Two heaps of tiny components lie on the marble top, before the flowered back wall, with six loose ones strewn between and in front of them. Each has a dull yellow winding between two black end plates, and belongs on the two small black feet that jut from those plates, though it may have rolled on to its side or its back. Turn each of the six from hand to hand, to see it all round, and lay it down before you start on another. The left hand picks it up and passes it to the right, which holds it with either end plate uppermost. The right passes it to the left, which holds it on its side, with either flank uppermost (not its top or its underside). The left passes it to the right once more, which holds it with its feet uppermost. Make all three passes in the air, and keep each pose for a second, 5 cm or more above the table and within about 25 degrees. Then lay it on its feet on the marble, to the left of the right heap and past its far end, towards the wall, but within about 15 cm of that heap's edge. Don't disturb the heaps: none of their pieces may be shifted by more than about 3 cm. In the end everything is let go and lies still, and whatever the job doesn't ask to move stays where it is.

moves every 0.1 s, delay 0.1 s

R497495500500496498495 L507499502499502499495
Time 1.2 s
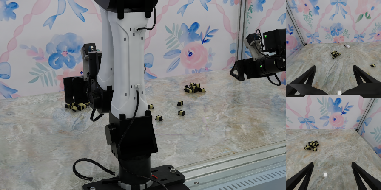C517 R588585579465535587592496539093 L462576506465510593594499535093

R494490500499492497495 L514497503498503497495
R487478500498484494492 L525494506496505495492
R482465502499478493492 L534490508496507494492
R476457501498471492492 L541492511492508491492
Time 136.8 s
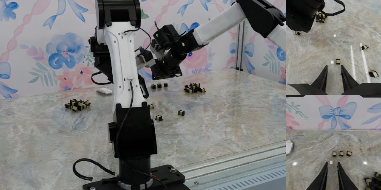C517 R513596596468561572590496543023 L504598547566565539549502413033

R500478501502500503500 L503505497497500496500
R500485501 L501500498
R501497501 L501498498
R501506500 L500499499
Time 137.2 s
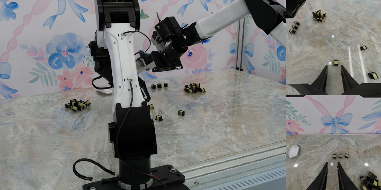C517 R513588597466558574590498543023 L505599546568563537549499413033

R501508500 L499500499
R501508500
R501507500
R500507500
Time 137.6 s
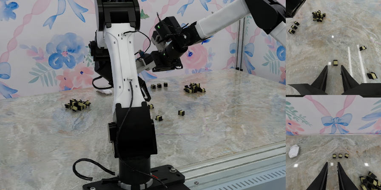C517 R513588597466558574590498543023 L505599546568563537549498413033

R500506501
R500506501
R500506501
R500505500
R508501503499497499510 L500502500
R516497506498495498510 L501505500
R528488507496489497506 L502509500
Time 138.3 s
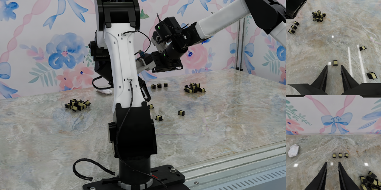C517 R515592596466561572590497544032 L505599546568563537549498413033

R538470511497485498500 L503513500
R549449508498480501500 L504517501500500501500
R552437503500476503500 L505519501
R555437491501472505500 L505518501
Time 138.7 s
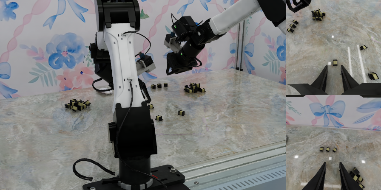C517 R533587601462567564584497554032 L505602546568563537549498413033

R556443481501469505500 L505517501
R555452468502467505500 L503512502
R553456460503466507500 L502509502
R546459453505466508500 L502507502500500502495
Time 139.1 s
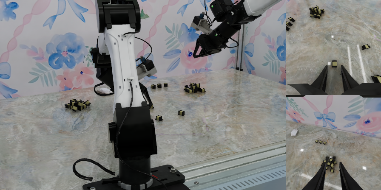C517 R556573597447565554571501570032 L506604546569563537549498413033

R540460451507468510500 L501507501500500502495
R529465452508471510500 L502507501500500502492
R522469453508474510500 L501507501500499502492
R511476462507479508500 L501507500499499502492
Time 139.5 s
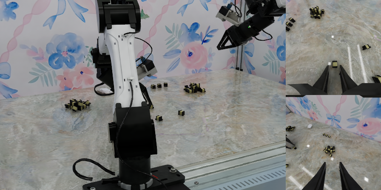C517 R570566588433559545557502582032 L506604546569563537549498413024

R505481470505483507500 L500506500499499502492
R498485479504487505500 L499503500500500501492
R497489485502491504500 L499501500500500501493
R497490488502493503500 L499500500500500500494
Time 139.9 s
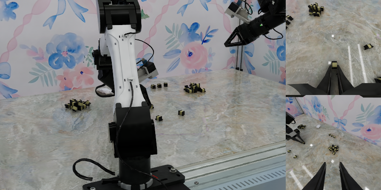C517 R573562581425554538546501589032 L507606546567564537549498413013

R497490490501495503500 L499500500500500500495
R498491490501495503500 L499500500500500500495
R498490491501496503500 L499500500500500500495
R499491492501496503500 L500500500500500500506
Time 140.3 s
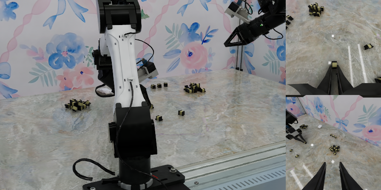C517 R573561580424553536544501590032 L507606546567564537549498413012

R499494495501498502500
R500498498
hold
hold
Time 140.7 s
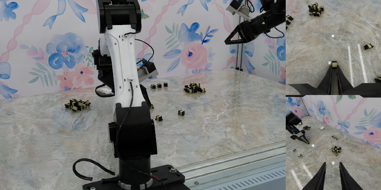C517 R573560579422552535542501591032 L507606546567564537549498413012

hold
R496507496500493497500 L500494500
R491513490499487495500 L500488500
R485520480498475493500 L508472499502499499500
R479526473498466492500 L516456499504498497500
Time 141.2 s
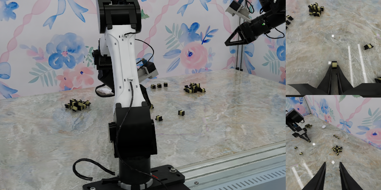C517 R572562577421554528533500594032 L507606546567564537549498413012

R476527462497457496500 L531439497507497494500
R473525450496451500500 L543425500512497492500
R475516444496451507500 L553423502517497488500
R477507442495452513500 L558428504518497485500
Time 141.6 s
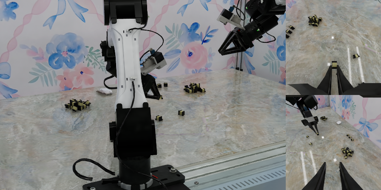C517 R564569568418557493491500600032 L518592543570559541551499414012

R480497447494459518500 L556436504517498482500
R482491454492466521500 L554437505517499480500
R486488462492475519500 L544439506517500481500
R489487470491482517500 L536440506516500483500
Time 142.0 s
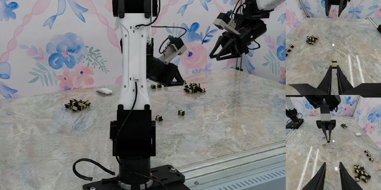C517 R558569557418543461455495589032 L535583542576545546552499415012

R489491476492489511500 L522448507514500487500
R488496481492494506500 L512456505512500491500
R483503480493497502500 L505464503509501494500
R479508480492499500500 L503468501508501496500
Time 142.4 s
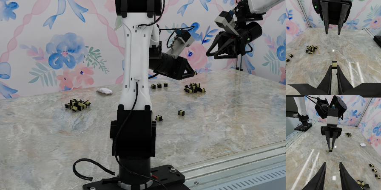C517 R555567553418534453448491585032 L540578543579536550554500416012

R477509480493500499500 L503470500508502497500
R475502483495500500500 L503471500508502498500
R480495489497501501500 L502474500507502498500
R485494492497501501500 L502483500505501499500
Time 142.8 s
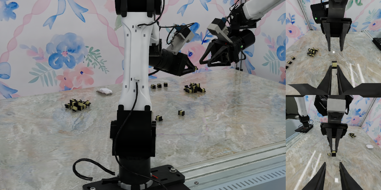C517 R548571547419533451446493584032 L541572543580532551553503415012

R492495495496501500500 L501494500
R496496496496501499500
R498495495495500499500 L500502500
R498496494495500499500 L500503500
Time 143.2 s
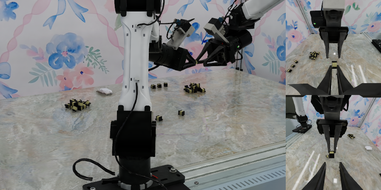C517 R547571547419533452447492585032 L541570544581530551552505415012

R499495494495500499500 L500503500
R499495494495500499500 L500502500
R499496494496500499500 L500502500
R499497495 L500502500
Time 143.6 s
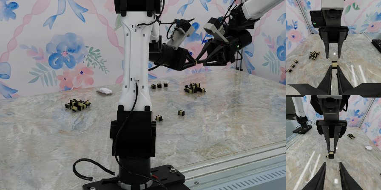C517 R546570547418532452448494585032 L541570544581530551552505415012

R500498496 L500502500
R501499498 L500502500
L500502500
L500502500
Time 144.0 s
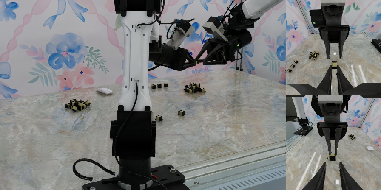C517 R546570546419532451448496585032 L541570544581530551552505415012

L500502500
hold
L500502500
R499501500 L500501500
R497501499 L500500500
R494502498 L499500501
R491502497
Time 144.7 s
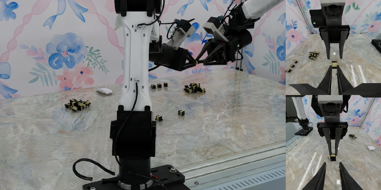C517 R546570545419532451448498585032 L541570543581530551552504415012

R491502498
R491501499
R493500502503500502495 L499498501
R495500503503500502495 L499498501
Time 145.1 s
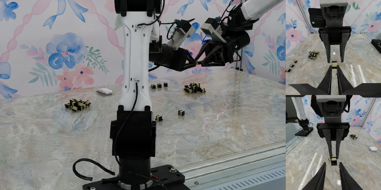C517 R544570543419532451447499585031 L541570543581530551552504415013

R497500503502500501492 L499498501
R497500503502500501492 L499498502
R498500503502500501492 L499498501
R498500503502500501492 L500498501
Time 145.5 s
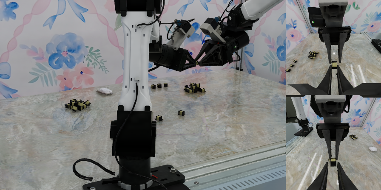C517 R544570543419532451448498585020 L541570543581531551552504415013

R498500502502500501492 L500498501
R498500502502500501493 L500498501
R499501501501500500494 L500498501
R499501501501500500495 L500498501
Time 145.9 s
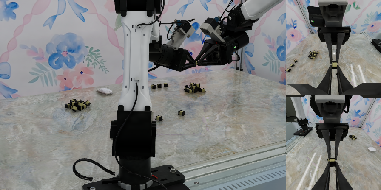C517 R544570544419532451448497585013 L541570543580531551552504415013

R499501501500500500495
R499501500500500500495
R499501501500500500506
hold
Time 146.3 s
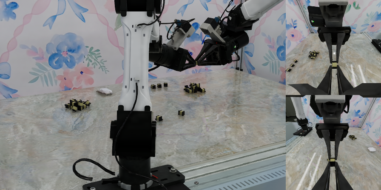C517 R544570544419532451448496585012 L541570543580531551553504415013

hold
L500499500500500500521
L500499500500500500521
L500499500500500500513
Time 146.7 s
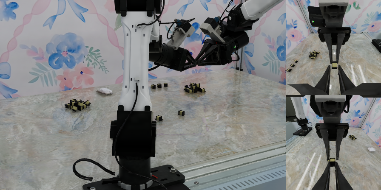C517 R543570544419532451447496585012 L541569544580530551553504415033

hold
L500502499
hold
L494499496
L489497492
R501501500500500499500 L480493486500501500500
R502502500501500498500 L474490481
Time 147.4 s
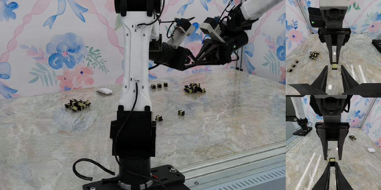C517 R543570544419531451447495585012 L540568543580530552553505415033

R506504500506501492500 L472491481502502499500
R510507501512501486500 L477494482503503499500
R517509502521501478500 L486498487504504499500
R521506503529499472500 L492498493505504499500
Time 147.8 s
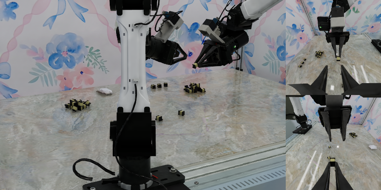C517 R545573544422542454448497585012 L531563540580528554554509416033

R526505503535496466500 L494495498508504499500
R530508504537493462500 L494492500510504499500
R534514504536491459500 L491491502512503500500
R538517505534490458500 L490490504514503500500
